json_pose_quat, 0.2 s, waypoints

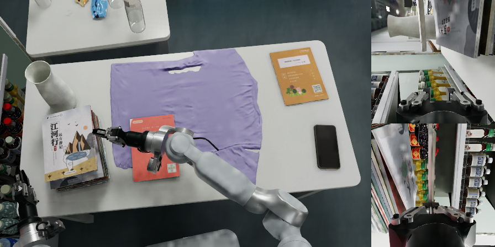R 571 222 147, 41 91 -10, 4 9 100, 4. L 499 463 108, 96 21 -18, -18 -4 -98, 30. Camera 185 -4 1133, 33 -7 -94, -20 -98 0
{"right": {"position": [0.571, 0.222, 0.147], "rotation": [0.140, 0.155, 0.724, 0.657], "gripper": 0.004}, "left": {"position": [0.499, 0.463, 0.108], "rotation": [0.498, -0.599, 0.483, -0.400], "gripper": 0.030}}

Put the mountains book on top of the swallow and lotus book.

{"right": {"position": [0.568, 0.227, 0.111], "rotation": [0.125, 0.146, 0.746, 0.638], "gripper": 0.026}, "left": {"position": [0.500, 0.463, 0.108], "rotation": [0.498, -0.598, 0.482, -0.401]}}
